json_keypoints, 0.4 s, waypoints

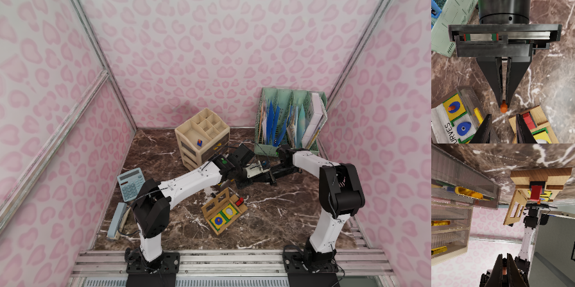R 296 -107 135, -16 91 -37, -96 -23 -16, 7. L 284 -82 173, 26 -51 -82, -96 -23 -16, 29. Camera -117 55 887, 64 1 -77, 0 -100 -1
{"right": {"points": [315.7, -217.0, 179.6, 309.5, -104.0, 137.4, 283.1, -110.4, 133.1]}, "left": {"points": [252.3, -21.1, 271.7, 260.1, -87.8, 169.3, 307.1, -76.3, 177.1]}}

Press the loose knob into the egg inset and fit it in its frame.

{"right": {"points": [315.6, -216.7, 178.6, 305.3, -104.4, 136.5, 286.2, -109.1, 133.2]}, "left": {"points": [254.6, -24.4, 270.6, 261.5, -88.6, 166.6, 307.8, -76.7, 173.6]}}
